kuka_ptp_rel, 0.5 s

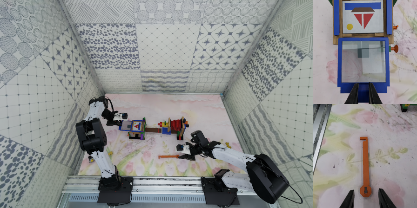R joints 30 74 27 -16 -38 -51, 163 -84 56, -1 71 -70, 100 2 0, 35. L joints 15 111 91 -75 24 108, 354 327 111, 0 -44 -90, -100 5 -2, 16. Camera -95 65 906, 62 1 -78, 1 -100 0

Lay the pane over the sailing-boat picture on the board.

R: GRIP(34.2)
L: PTP_REL {A1 -0.70, A2 -0.11, A3 -0.41, A4 0.13, A5 0.62, A6 -0.37}
L: GRIP(0.0)
